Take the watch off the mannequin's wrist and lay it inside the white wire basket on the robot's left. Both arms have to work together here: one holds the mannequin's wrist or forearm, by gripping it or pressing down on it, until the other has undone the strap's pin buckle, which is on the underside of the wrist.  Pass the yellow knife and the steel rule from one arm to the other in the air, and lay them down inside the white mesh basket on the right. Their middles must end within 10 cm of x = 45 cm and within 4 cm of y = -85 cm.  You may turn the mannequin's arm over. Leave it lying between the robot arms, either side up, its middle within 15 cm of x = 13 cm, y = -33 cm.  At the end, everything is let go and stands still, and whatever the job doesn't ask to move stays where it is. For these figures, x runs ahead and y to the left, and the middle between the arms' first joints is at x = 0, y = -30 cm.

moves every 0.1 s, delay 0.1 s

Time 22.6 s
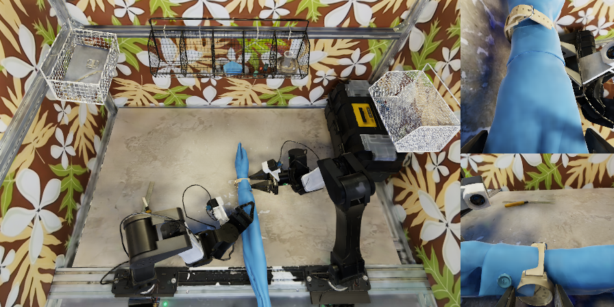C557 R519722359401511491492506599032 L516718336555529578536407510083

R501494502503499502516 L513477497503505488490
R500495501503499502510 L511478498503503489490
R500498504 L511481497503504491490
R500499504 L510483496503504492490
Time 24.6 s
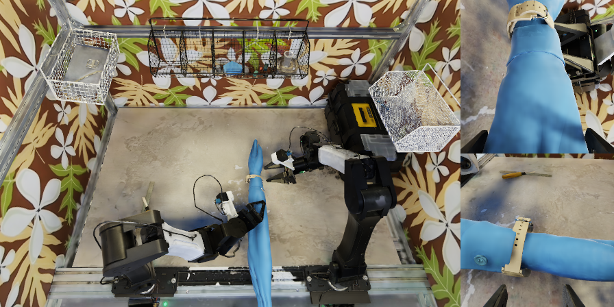C557 R534713363408539492492501600047 L524709334562533572542410505083

R498474492500499489500 L480516506498494531490
R498474491500499489500 L479515504498494531490
R498474491500500489500 L478512504499495531490
R497474491499500489495 L478510504500495531490
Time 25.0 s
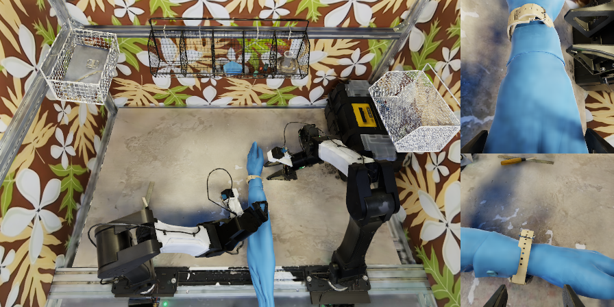C557 R534709363415553492490499600047 L524712334552550570563423508083

R497475491499500489495 L477509505500494532490
R497475491499500489493 L475509505500494532490
R497476490499500489493 L474512505501494534490
R497476489499500490493 L471518504501494535490
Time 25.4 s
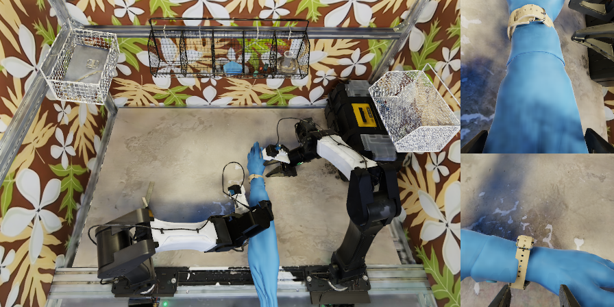C557 R533705363423564493490499600039 L526709334544559568575435508083

R497476489500500490494 L468521504501494536490
R497478490499500493500 L466520504501494532490
R497478490500500493494 L466516505502493532490
R497478490500500493495 L467512506503493532490
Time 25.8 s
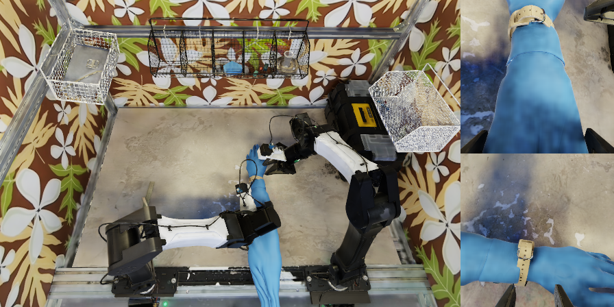C557 R532703363431573493490499599031 L526711334534568565586450508083

R497479490500500495500 L469510506503494529490
R498480490 L467510506503494531490
R499482491 L464510506504494534490
R499482491 L463510506504495537490
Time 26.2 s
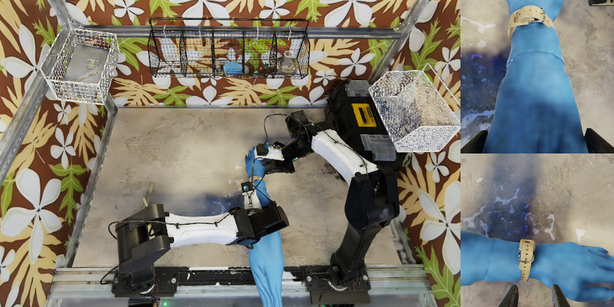C557 R532702362437577494490500600028 L527712334524573564592462509083

R498481492 L462509505504495537490
R497481492 L459507505504495536490
R497482494500499503500 L458506506505495534490
R496488495 L457505506506495531490
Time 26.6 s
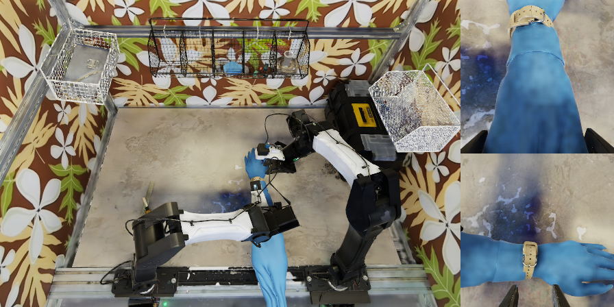C557 R532699361438578494491500600028 L528713334513578562597476509083

R496494496 L456504506506496528490
R497500497 L458502506507496526490
R498501498 L460501506507496523490
L462500507508496522490
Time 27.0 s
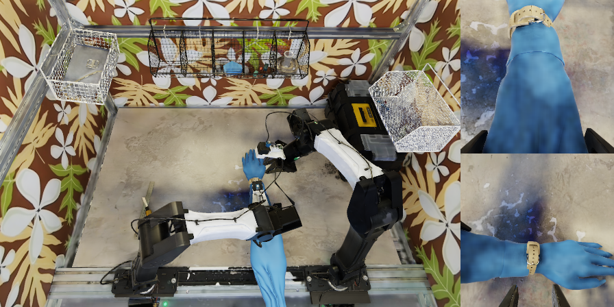C557 R532697360436577494490500599028 L527714333508579561598484509083

L463501507508496521490
R500502500 L464500507507496520490
R500502501 L467499506506496518490
R500502501 L471497505505497515490
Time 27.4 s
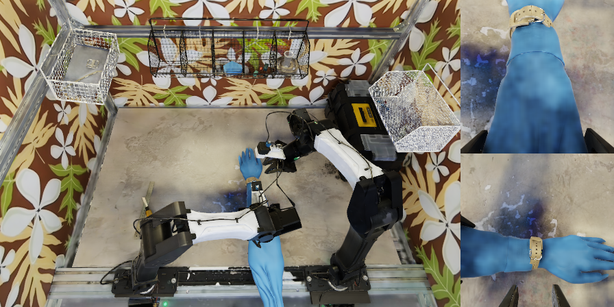C557 R531697360436576493490500599028 L524715334502578563599490509083

R500502501 L476497504504497513490
R500502501 L480498502503498510490
R500502501 L484499501501498508490
R500502501 L488501499500499506490
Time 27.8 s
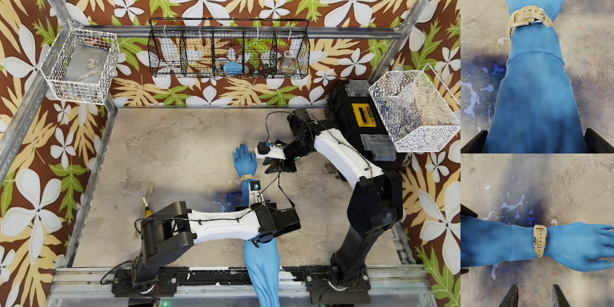C557 R531697360436576493490500599028 L521714335495575566599497510083

R500502501 L492501499499499504490
R500502501 L495502499
R500502501 L498501499
R500502501
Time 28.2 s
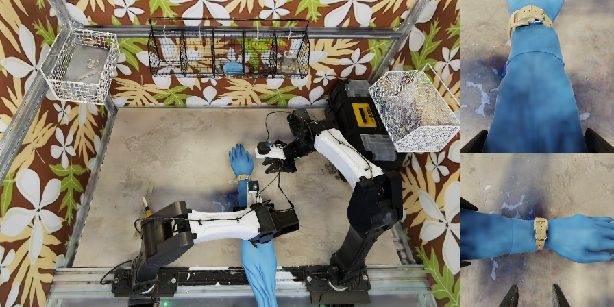C557 R531697360436576493490500599028 L518714335491575566599502512083

R500502500
R500502500
R500502500
R494509499501500493500 L501511500
R487517498501500487500 L501521500
R483523498502500482500 L501531499
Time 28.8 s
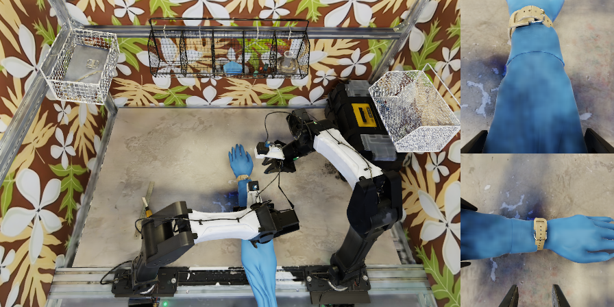C557 R530697360437577493489500599028 L518715335491575566599502512083

R484525502502502479500 L499537498
R494516507503504483500 L497529499
R497513510505505484500 L498524499
R498512509505504485500 L500519500
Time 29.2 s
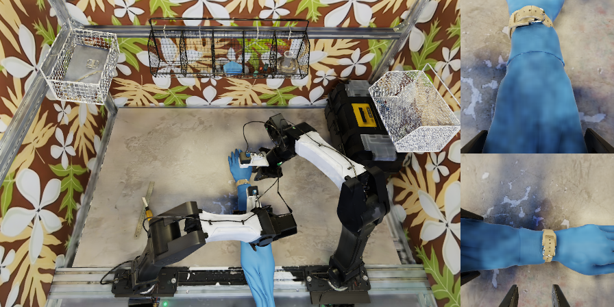C557 R523704357450586491486503599028 L518723335490575566599503512083

R496513508504504485500 L500521498
R497510506503503488500 L498519497
R500508505503503489500 L497518496
R502506506503503490500 L496517495497501500490
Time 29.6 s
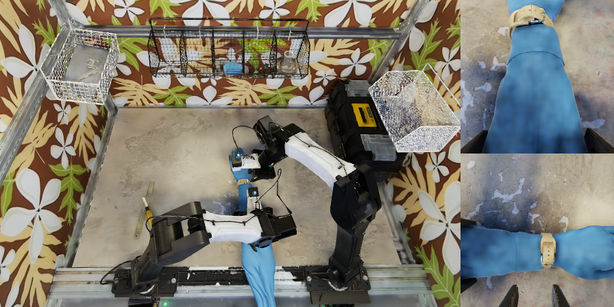C557 R520707358460592494487501599028 L518725336491573568599501512083

R500506505503502490500 L496518494496501500490
R499507503502502490500 L496519494496501501490
R500507502502502490500 L496519494496501501490
R500506503502502490500 L496520493495501501490
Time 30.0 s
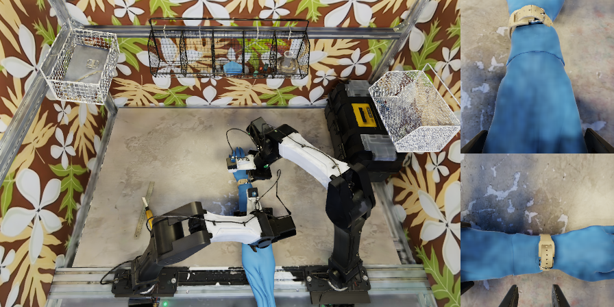C557 R518709358467594495488501599028 L519726337491572569599501512083

R502504504502502492500 L495519493495501501490
R504502504502502494500 L495518493495501501490
R506501503501502496500 L495517492494502501490
R506500503501502496500 L495516492494502501490
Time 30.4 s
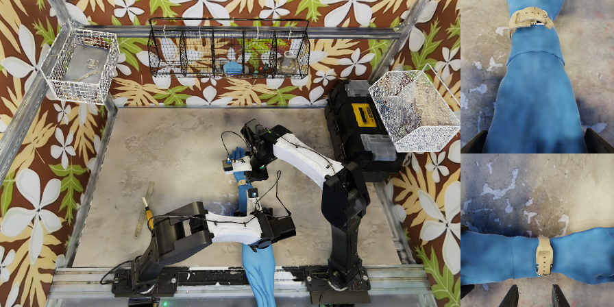C557 R517711358471596496488501599028 L519727337491571570599500513083

R505500503501502497500 L495516492494502501490
R505500503501501497500 L495516492494502502490
R504500503 L496514492494501502490
R503500502 L497511493494501501490
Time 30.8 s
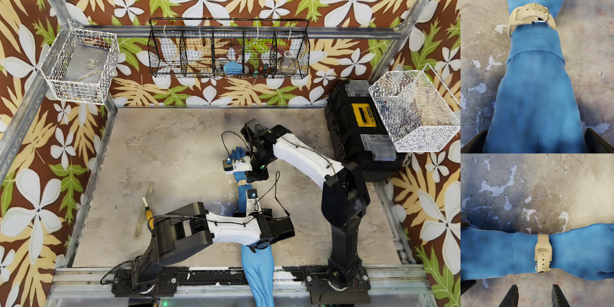C557 R518711358473596497489500599028 L518728337492571570599500512083

R502500501 L498510493494501501490
L498509494495501501490
L499507494496501500490
L499506495496500501490
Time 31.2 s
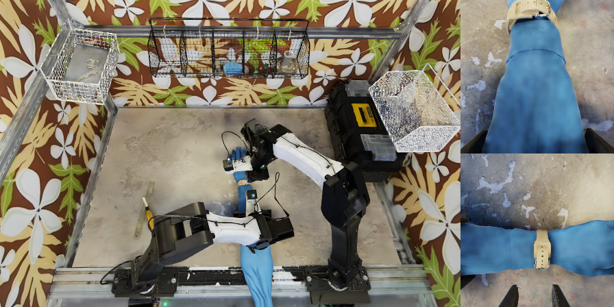C557 R519711359474597497489500599028 L518729336492572569599500512083

L498505496497500501490
L498504497497500501490
L498503498
L498502498
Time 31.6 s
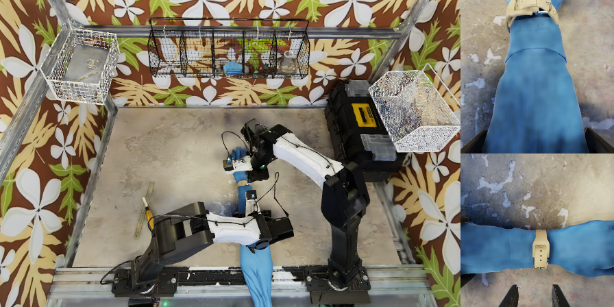C557 R519711359474597497489500599028 L518730336492573568599500512083

L498502498
L498502498
L498501498
L498501499
L498501499
L499501499
L499501499
L499501499
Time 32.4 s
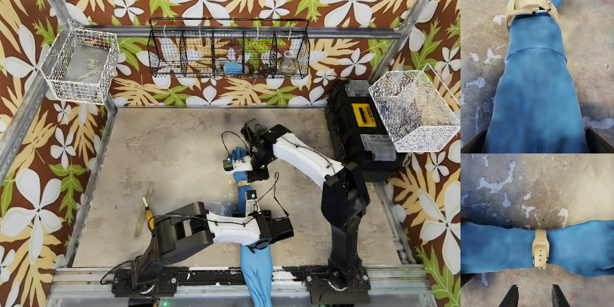C557 R519711359474597497489500599028 L518730336492574567599500512083

hold
hold
hold
R493508501501500495495
R488514502501500491495
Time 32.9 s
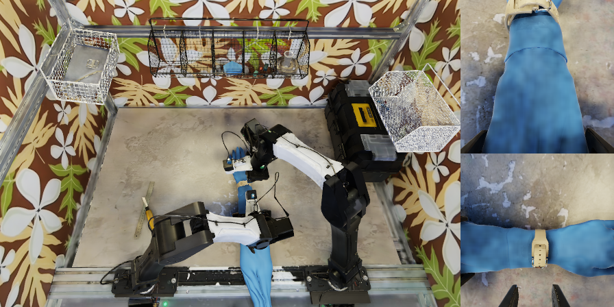C557 R518711359474597497489500599027 L518730335492574567599501512083

R489515502501500490500
R493516499501501489500
R498514499501502490500
R499512501501502490500
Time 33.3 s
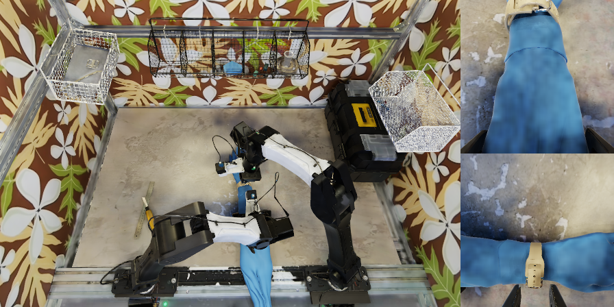C557 R514715360481598498488500599024 L518730335491574567599501512083

R500509500501502493500
R502509498501501494495
R504508497501501494495
R503510497501501494500
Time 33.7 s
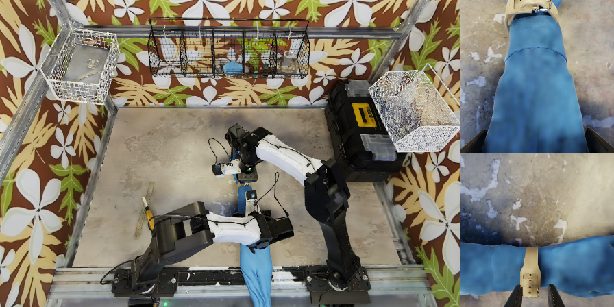C557 R513718360486599499489500599020 L518730335491574567599501512083

R502510497500500495500
R502511497500500496500
R503511498500500497500
R502509498
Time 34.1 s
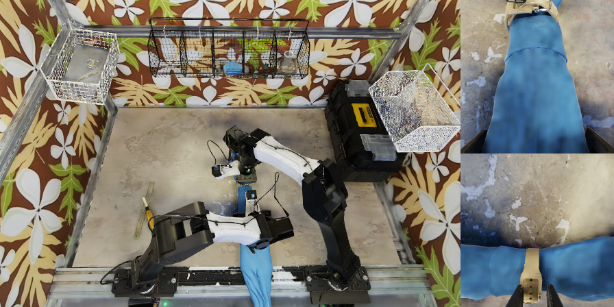C557 R513719360489599499489500599019 L518730335491574567599501512083

R503509498
R503509497
R504509496499501497495
R504509496499500497495
